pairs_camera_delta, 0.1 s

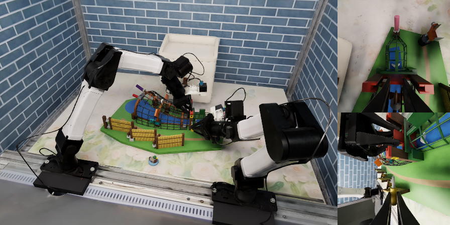R 99 61 906, -73 1 68, 50 69 52, 11. L 91 -14 1016, 50 70 51, -5 61 -79, 25. Camera 704, 0 -79 -62

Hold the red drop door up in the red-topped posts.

R: position x=+0 y=+0 z=+0 grip=-11 | L: position x=+0 y=-6 z=-5 rotation rx=+0.1 ry=-0.3 rz=-0.2 grip=-2
